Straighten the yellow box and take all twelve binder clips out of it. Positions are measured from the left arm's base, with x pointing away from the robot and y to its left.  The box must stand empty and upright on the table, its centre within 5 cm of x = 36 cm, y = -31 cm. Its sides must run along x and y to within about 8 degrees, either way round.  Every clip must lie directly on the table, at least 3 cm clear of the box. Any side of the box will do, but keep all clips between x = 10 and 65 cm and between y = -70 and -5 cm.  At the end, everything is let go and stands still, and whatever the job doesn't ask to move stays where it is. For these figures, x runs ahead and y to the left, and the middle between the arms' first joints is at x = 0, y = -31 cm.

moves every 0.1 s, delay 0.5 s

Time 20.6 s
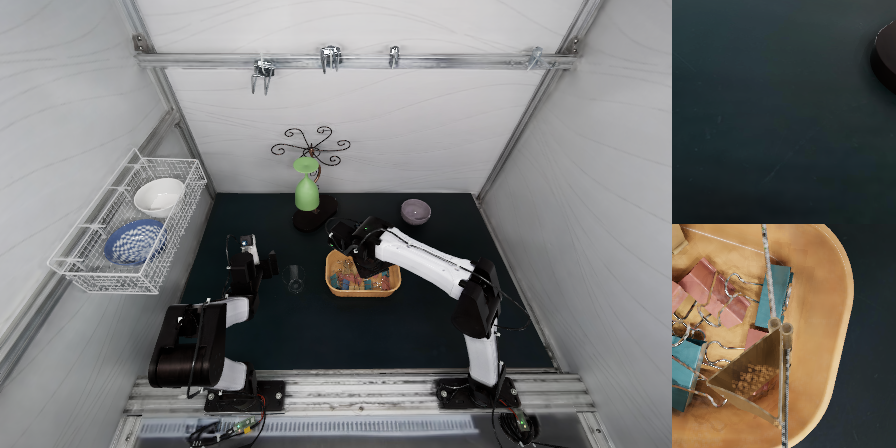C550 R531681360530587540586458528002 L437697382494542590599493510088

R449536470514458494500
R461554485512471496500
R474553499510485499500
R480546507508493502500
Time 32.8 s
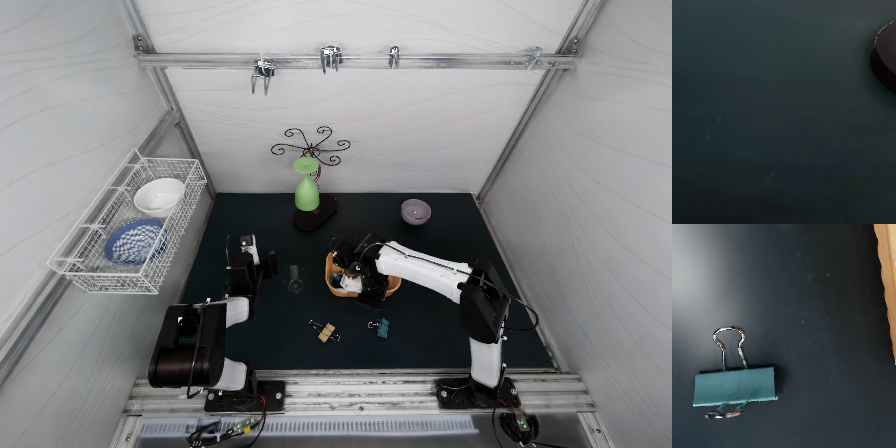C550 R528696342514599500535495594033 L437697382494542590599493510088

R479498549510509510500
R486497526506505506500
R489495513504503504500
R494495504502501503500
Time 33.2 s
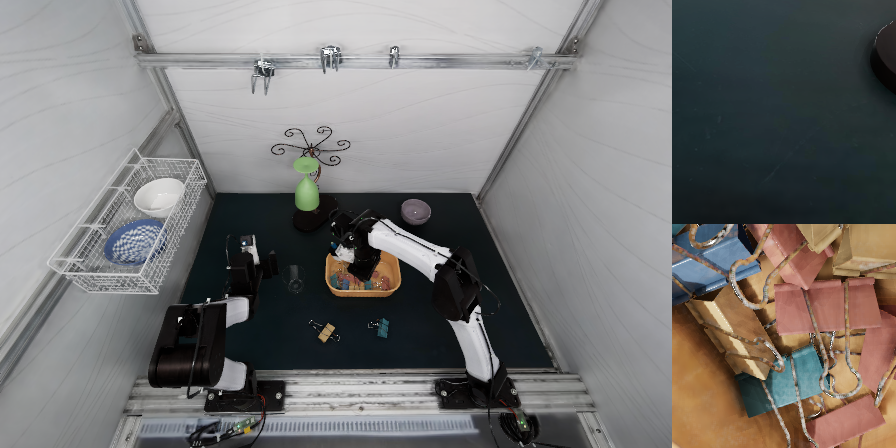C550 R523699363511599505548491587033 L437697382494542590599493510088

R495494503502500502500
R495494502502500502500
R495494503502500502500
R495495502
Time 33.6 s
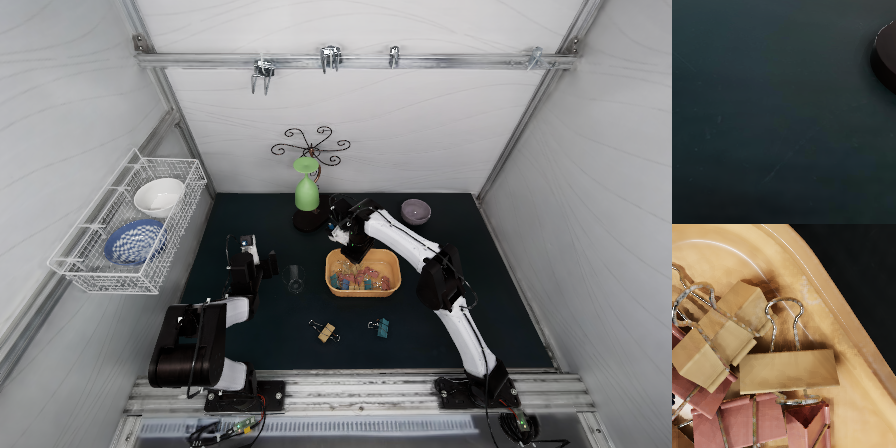C550 R518701381502599514559487580033 L437697382494542590599493510088

R496496501
R498499500
hold
hold
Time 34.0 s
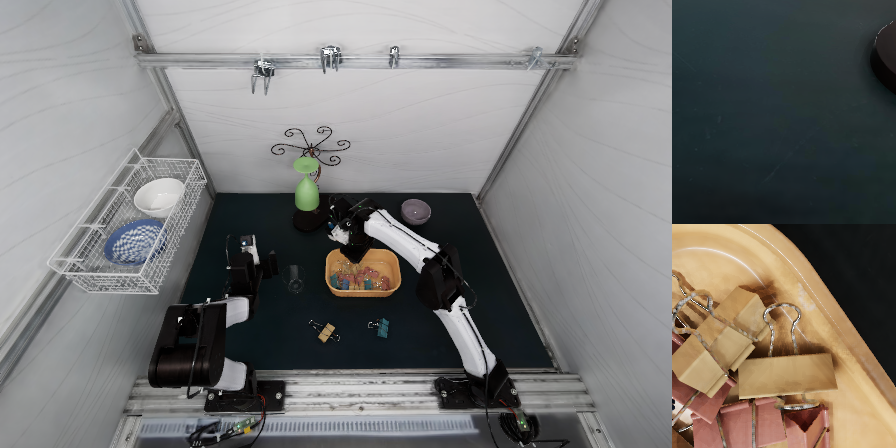C550 R517700381502599514559487579033 L437697382494542590599493510088

R498514505500497500500
R497527510500495500500
R498536510500494499500
R500541507499495499500
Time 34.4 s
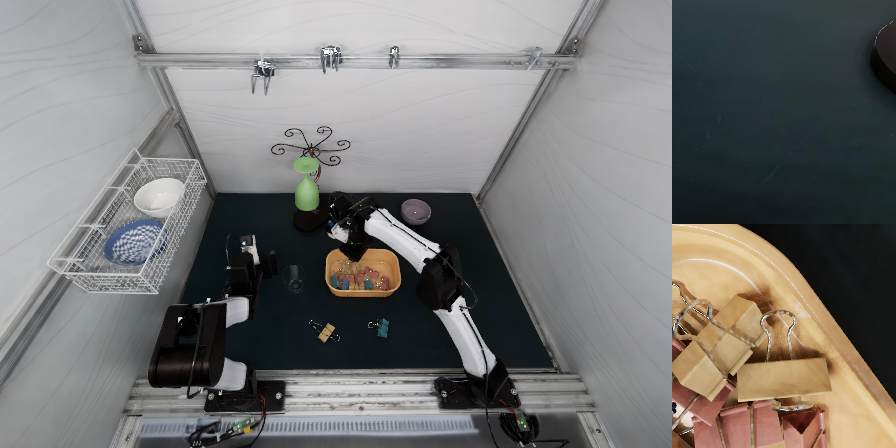C550 R516699382501599516560487579033 L437697382494542590599493510088

R502532505499496499500
R501521505
R500511504
R501508502
R502505501500498501495
R502504501500499501495
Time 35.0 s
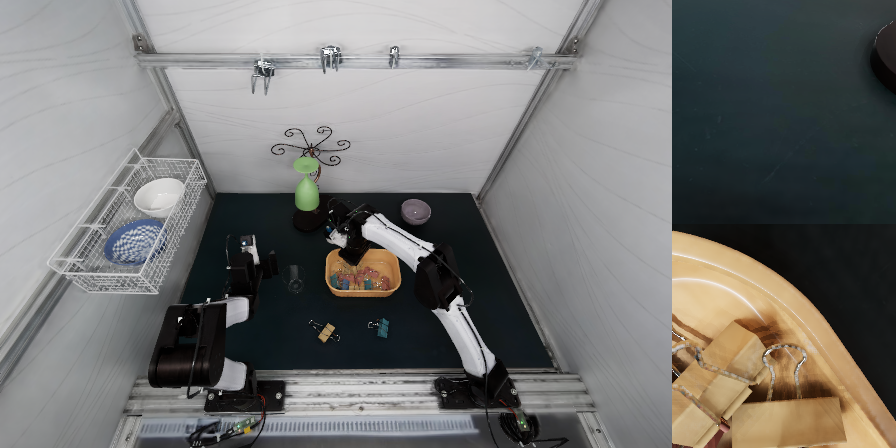C550 R516708383502599515557487581033 L437697382494542590599493510088

R502502500500499501495
R502500500500499501495
R502499500500499501495
R502499500500499500495
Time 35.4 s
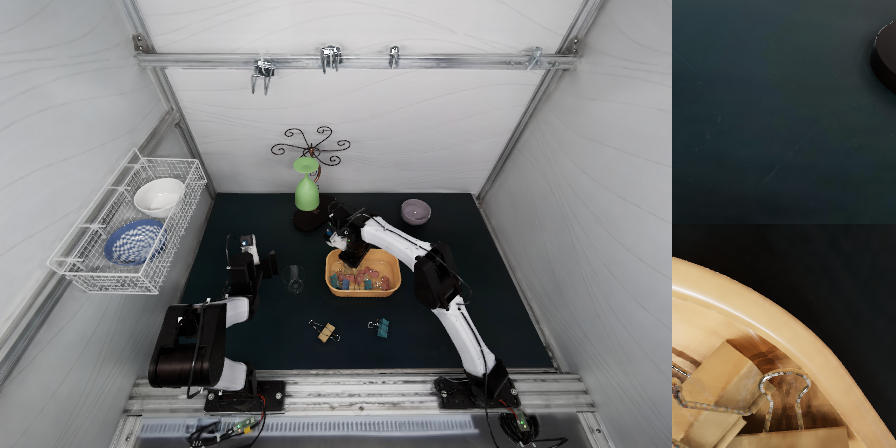C550 R516712384501599515556487581032 L437697382494542590599493510088

R502498499500498500495
R500496499501498501495
R500496499501499501495
R500495499500499500495
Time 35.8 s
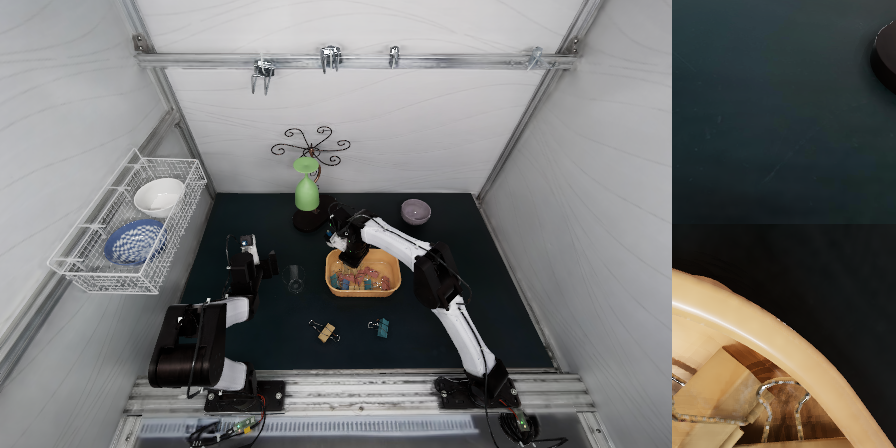C550 R516713384501599516556487581026 L437697382494542590599493510088

R501495499500500500495
R501495499500500500495
R500495499500500500495
R501495499500500500495
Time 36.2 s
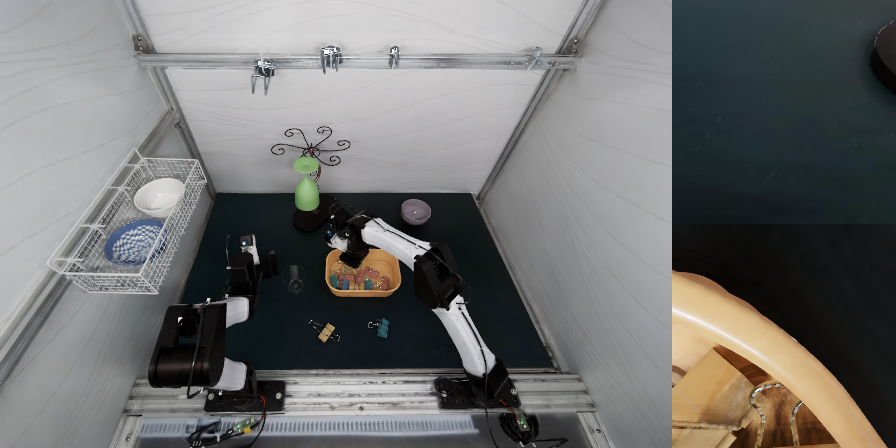C550 R516714384501599516556486582019 L437697382494542590599493510088

R500495500500500500508
R500495500
R499495501
R498496502
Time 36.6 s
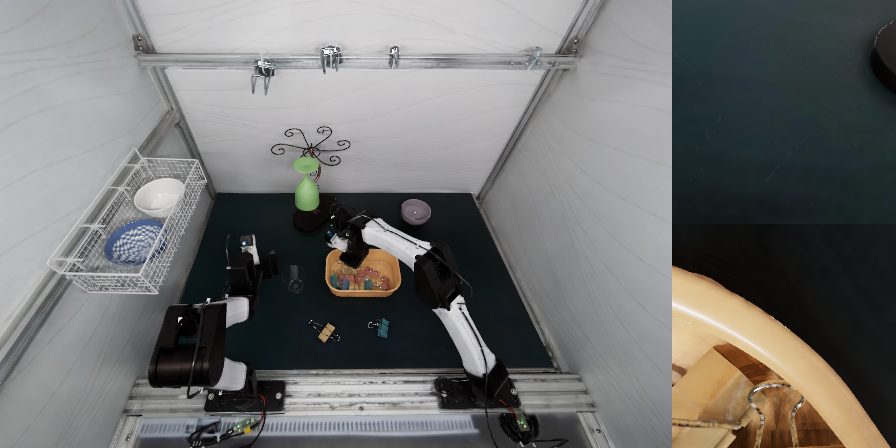C550 R516714384501599516556486582016 L437697382494542590599493510088

R498497503
R498497503
R498498503
R498499502
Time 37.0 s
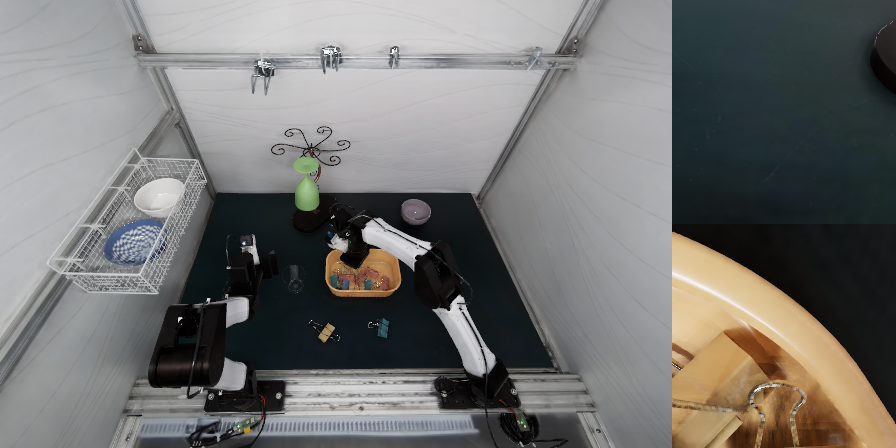C550 R517714383502599515555487582016 L437697382494542590599493510088

R499500502
hold
hold
R501485499501500501490
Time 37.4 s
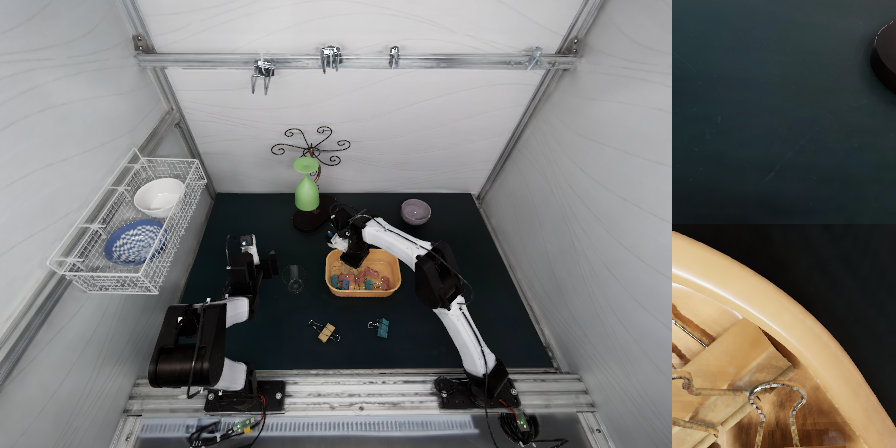C550 R517713384501599515555487582016 L437697382494542590599493510088

R502469497
R507444491502499502486
R511426485503499502486
R528443462499495499486
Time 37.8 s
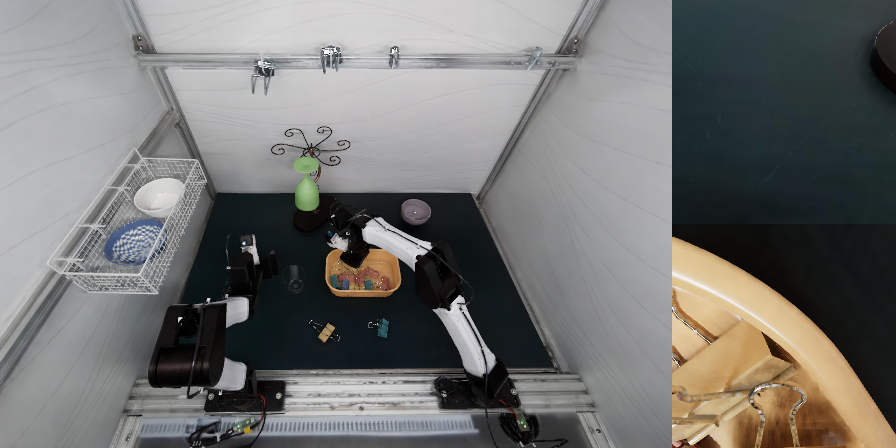C550 R517713384501599515555487582016 L437697382494542590599493510088

R542469443495492495490
R554499426490490491490
R553513426489488490490
R549517429490488492490
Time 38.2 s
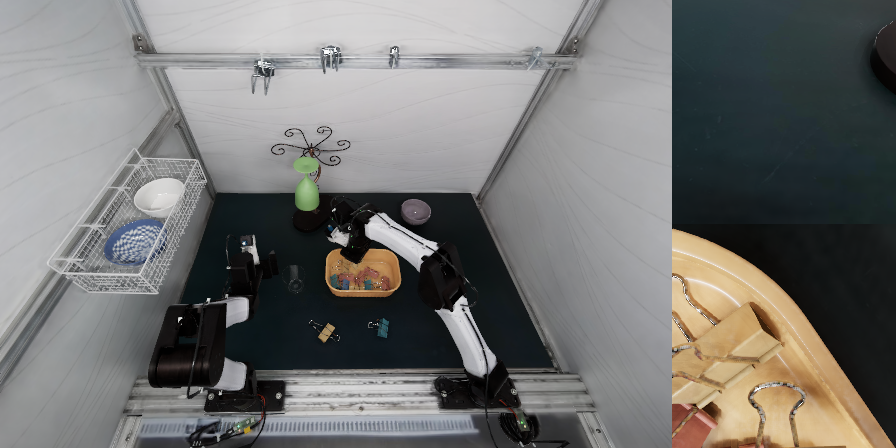C550 R517702384498598519556485582016 L437697382494542590599493510088

R546514429491487494490
R543519430491487495490
R543525432490487495490
R530549450491490495490
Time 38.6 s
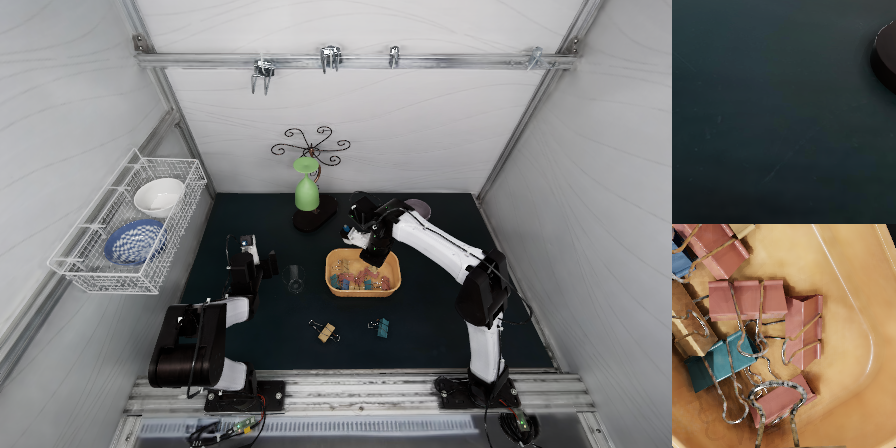C550 R532687366501599516550486585016 L437697382494542590599493510088

R518568467493492496490
R505568485495495498490
R498559495497497500490
R494542500
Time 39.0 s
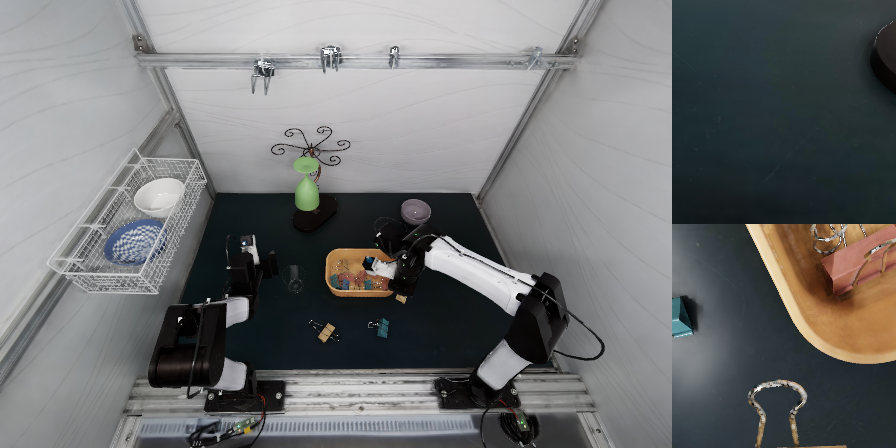C550 R548689343505599509540490591016 L437697382494542590599493510088

R496534499
R500525495498498499519
R502519492497498498519
R504516491496499497516
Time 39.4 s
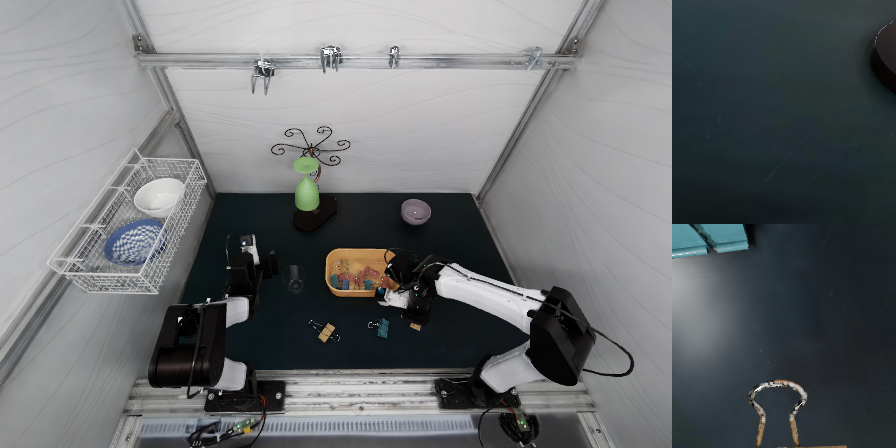C550 R557705332509600503534494594016 L437697382494542590599493510088

R505514490495499496500
R505514490495499496500
R505514490495499496500
R505513490495499496500
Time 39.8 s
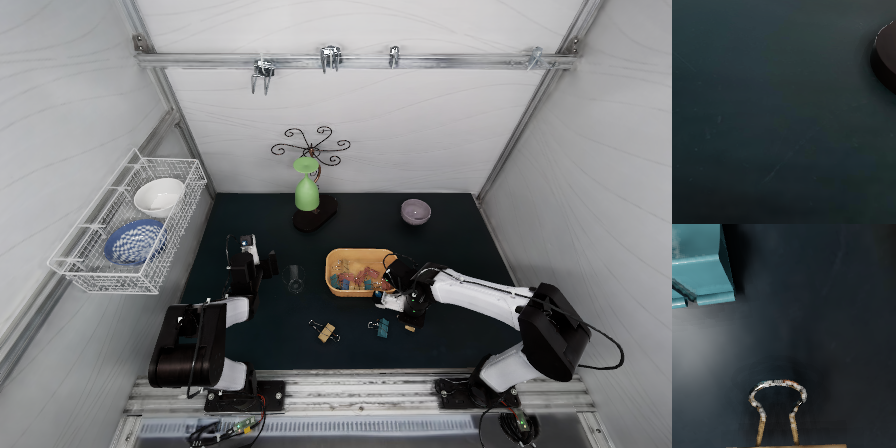C550 R555711334505600507533492594025 L437697382494542590599493510088

R506513489494499496500
R505512490495499496500
R504509493496499497500
R502504496
R501501498
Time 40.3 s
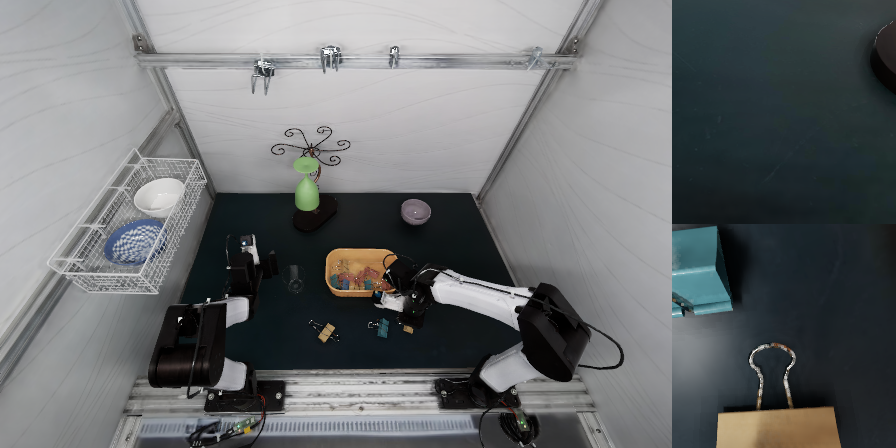C550 R555712334505600507533492594033 L437697382494542590599493510088

hold
hold
R501480497
R502461494
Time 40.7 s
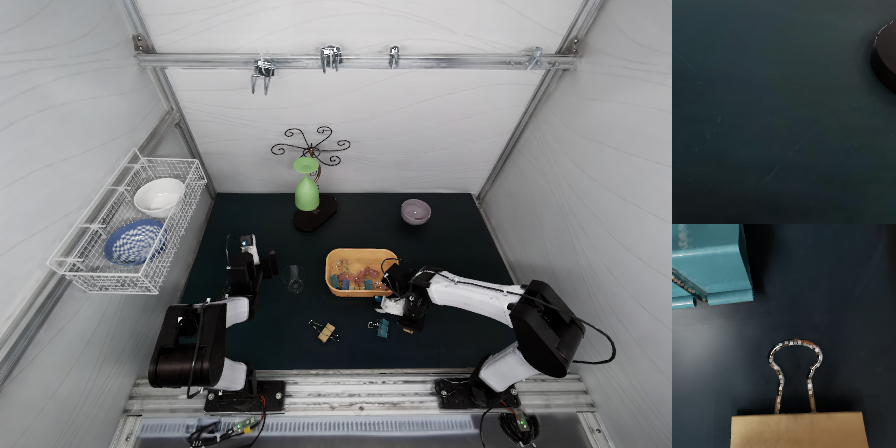C550 R556715332508600504532494595033 L437697382494542590599493510088

R490440507501498503500
R478427520503496506500
R462447539504493509500
R454474549502491509500
R449500554501489508505
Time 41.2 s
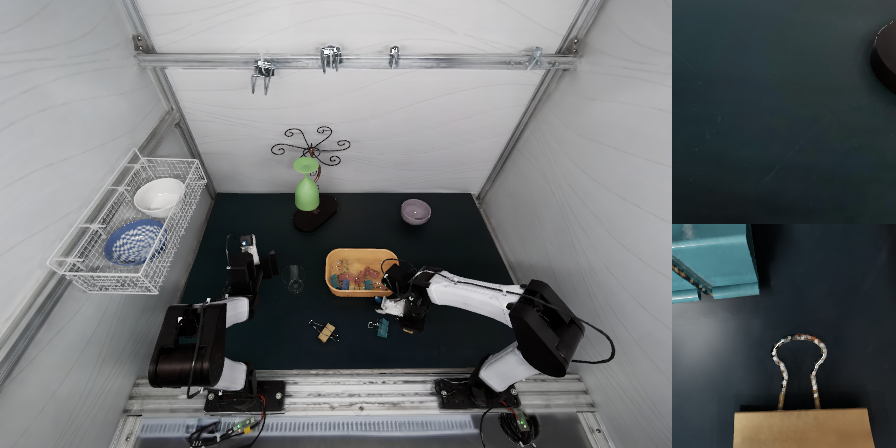C550 R556714331509600502532495595033 L437697382494542590599493510088

R445507560503488510505
R440503564507487514500
R436498568510487517500
R436498568510487517500
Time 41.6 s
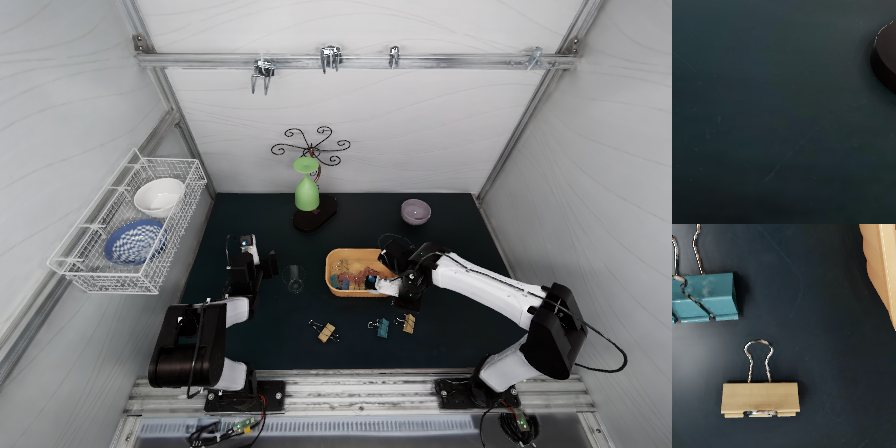C550 R546695340500600508527492596033 L437697382494542590599493510088

R438499566510488516500
R449498555509490514500
R460497544508492512500
R477494527506495508500
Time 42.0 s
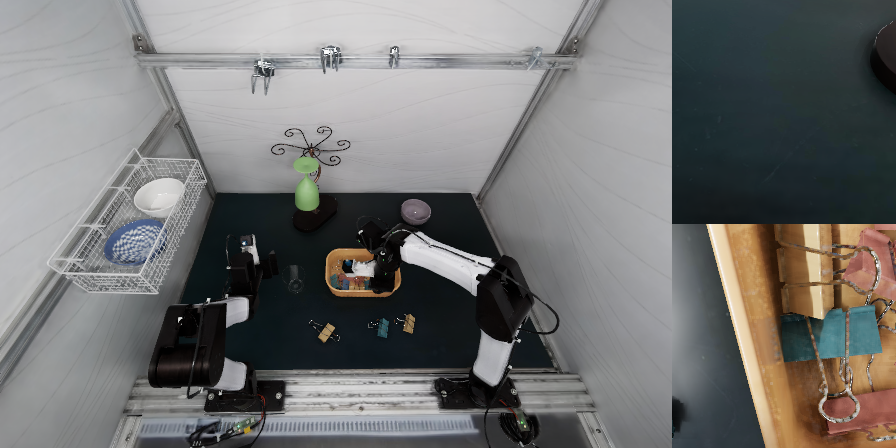C550 R530699357492599507516494599037 L437697382494542590599493510088

R487492518504497506500
R494493511503499504500
R495493510503500503500
R496495510502501503500
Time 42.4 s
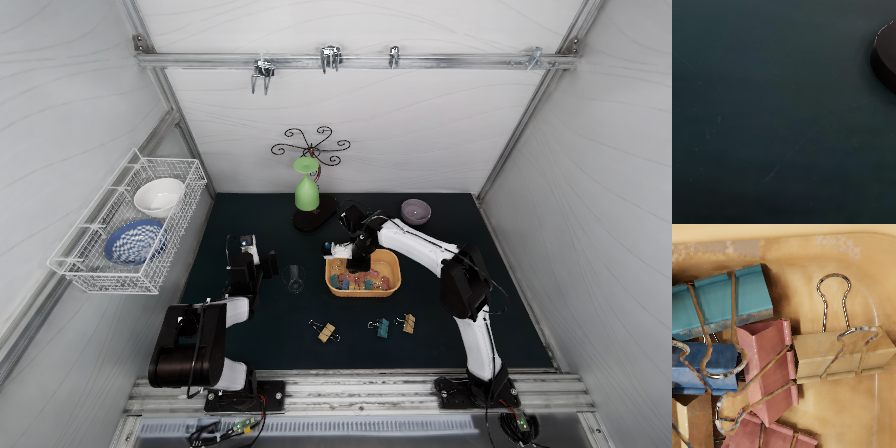C550 R512702374478597512506489599037 L437697382494542590599493510088

R497495510502501503500
R497496509502501503500
R498497506
R498498503
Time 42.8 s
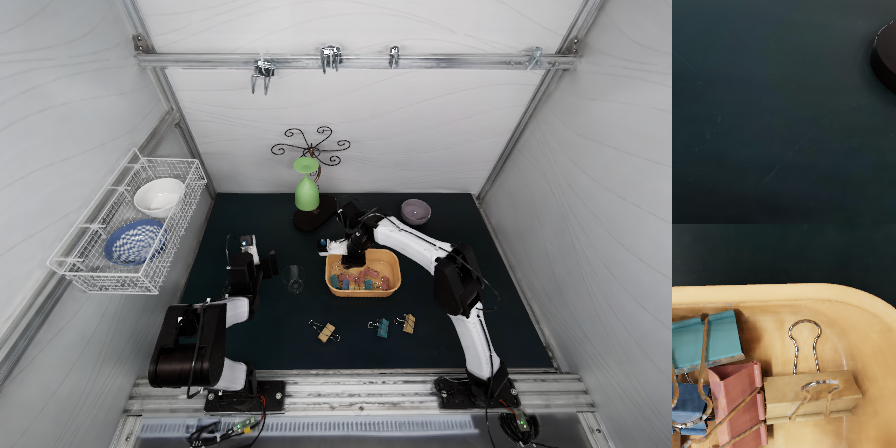C550 R508701377474596513502487599037 L437697382494542590599493510088

R498499501
hold
hold
hold
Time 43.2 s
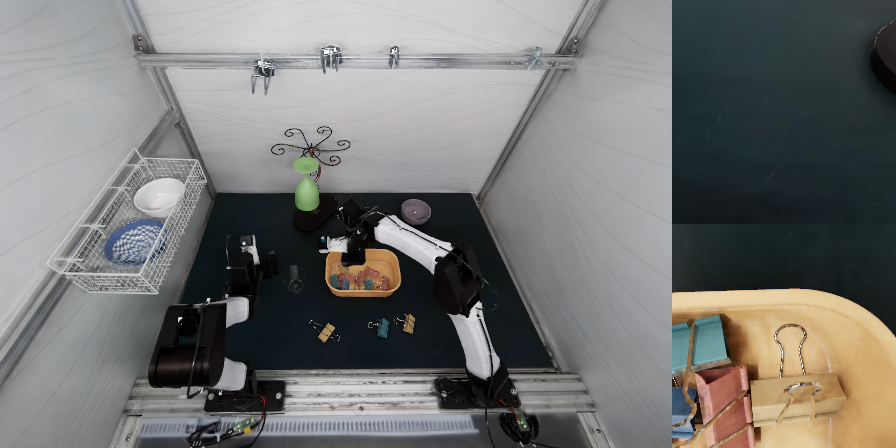C550 R508701379472595514503486599037 L437697382494542590599493510088

hold
R492514506501497499506
R484527513502494498506
R483536513501494498500
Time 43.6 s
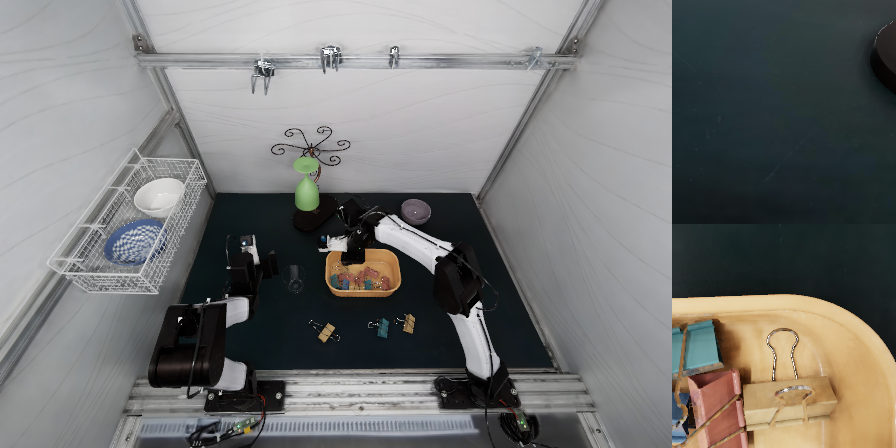C550 R508700380471595515503485599037 L437697382494542590599493510088

R487539509501496498500
R493526502
R494513501
R496507500503499501500
R497506500
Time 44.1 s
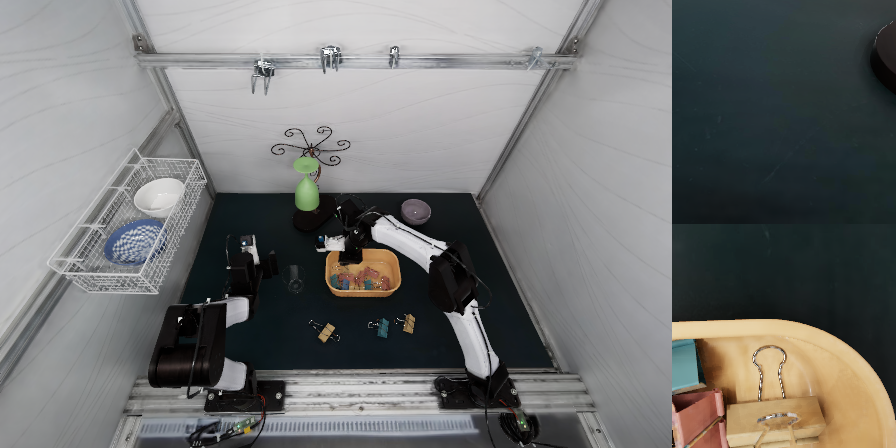C550 R505705383471595515501484599042 L437697382494542590599493510088

R498505501502499501495
R498502501502499500495
R498501501502499500495
R499501500502499500495
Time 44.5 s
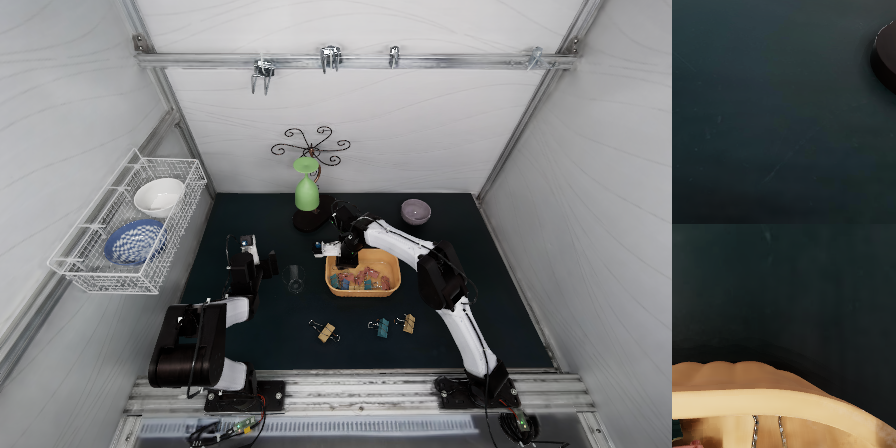C550 R503713384472595513499486599042 L437697382494542590599493510088

R499501500502499500495
R500502499501499499495
R501502498501500499495
R501502498500500499495
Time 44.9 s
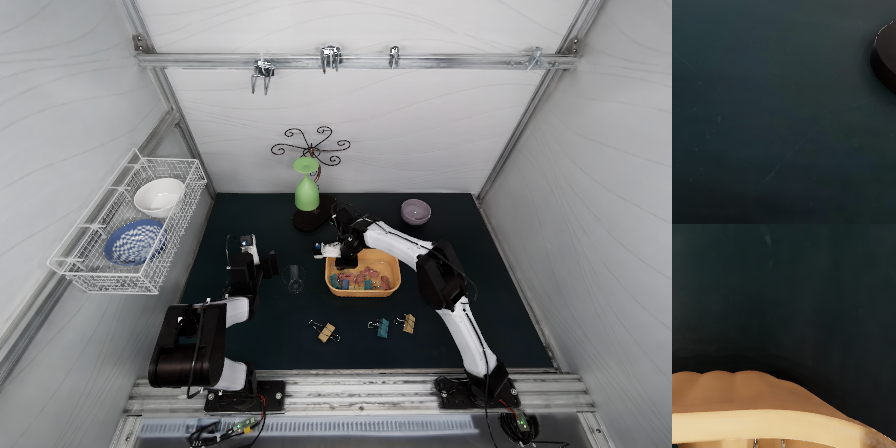C550 R503714384472595514499485599038 L437697382494542590599493510088

R501502497500500499495
R501499498500500499495
R501499498500500499495
R502498499500500499495
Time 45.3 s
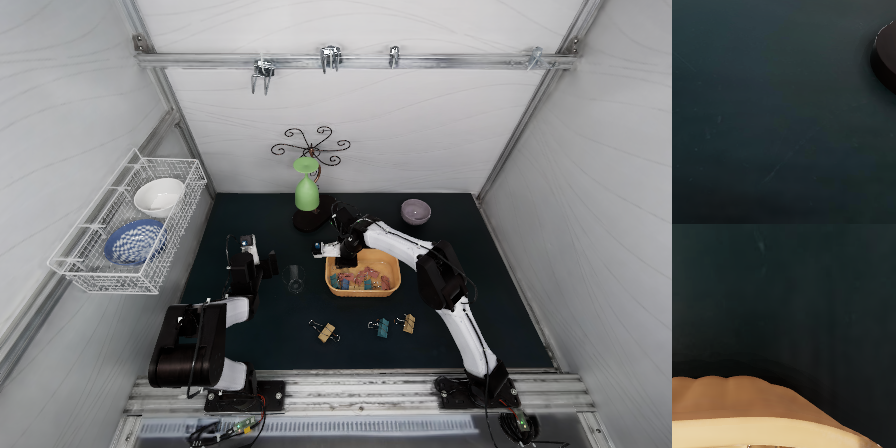C550 R503714385471594515499484599031 L437697382494542590599493510088

R502498499500500499495
R502498500500500499495
R502498499500500499495
R501498500500500500495
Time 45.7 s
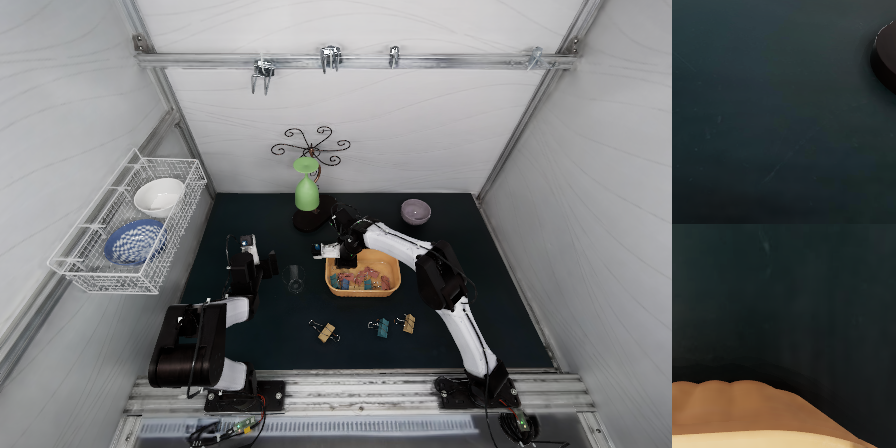C550 R502715384471595515498484599024 L437697382494542590599493510088

R501498500500500500495
R501498500500500500495
R501498500500500500508
R502483499501500500490
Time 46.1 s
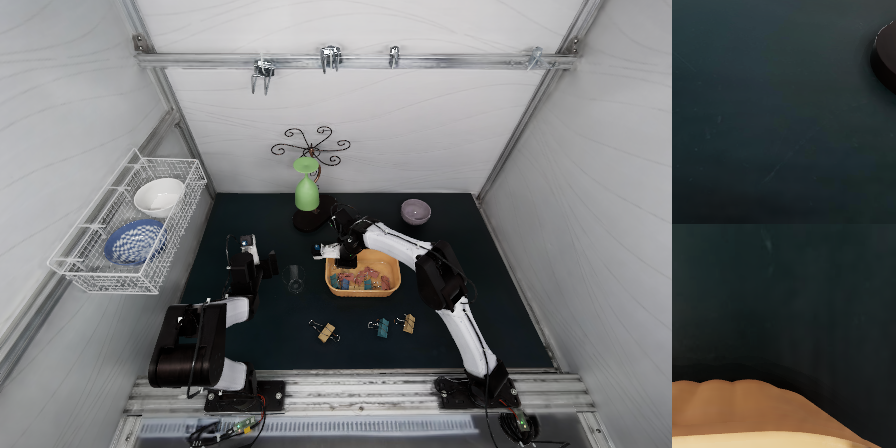C550 R503715384472595515498484599018 L437697382494542590599493510088

R503469497
R508443499501502500485
R510417502501503502485
R534425506500512503485
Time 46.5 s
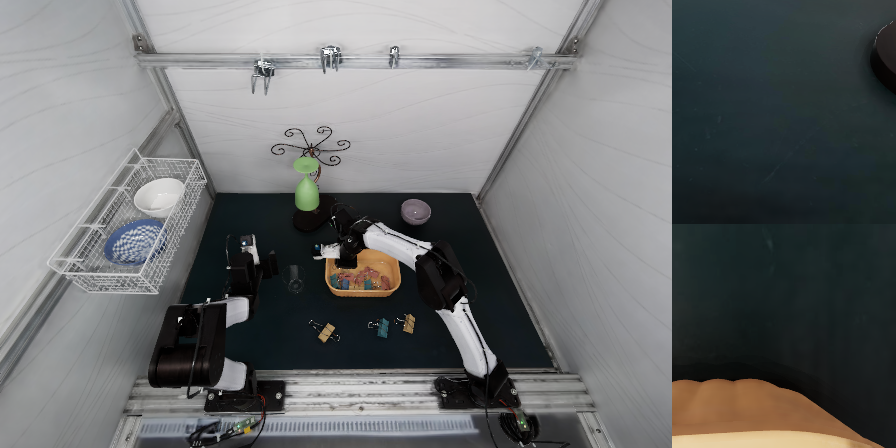C550 R503715384472595515498484599017 L437697382494542590599493510088

R560446507499521502490
R586478507495529500490
R593497512494532500490
R588504514496533501490
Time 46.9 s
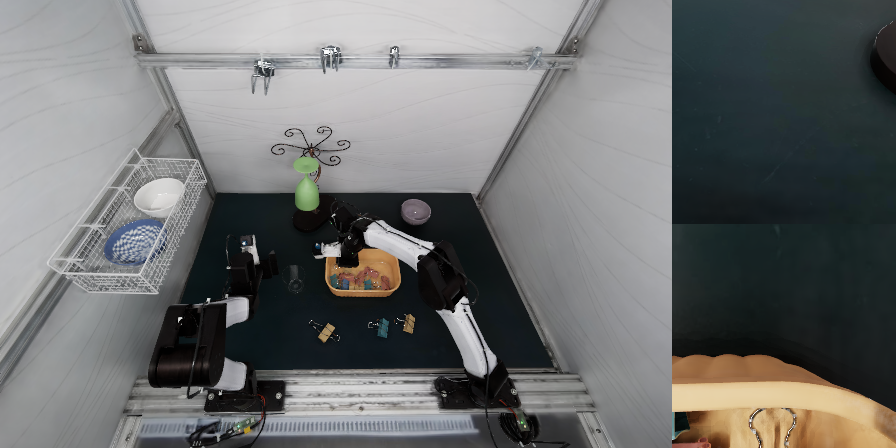C550 R504709383474596514498485599017 L437697382494542590599493510088

R582501516499532503490
R579495518503532505490
R579492519504532505490
R580493519505532505490
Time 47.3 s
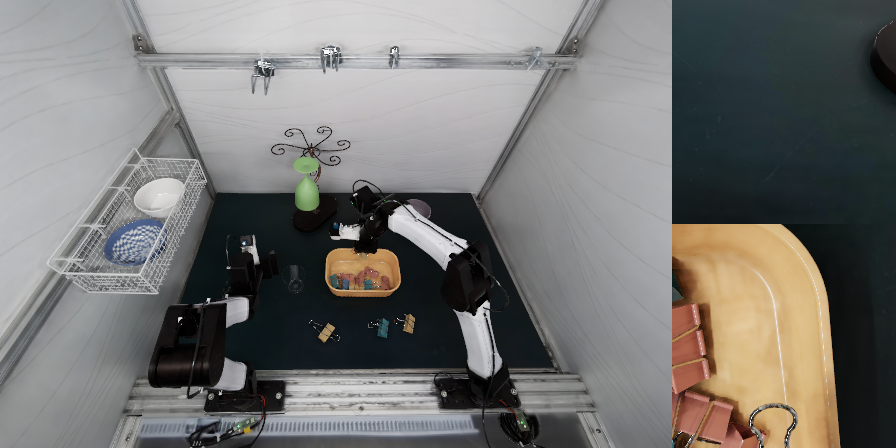C550 R522693385476596518516486598017 L437697382494542590599493510088

R580495519505532505490
R580502518505531505490
R579507518505530505490
R560526518505523504490
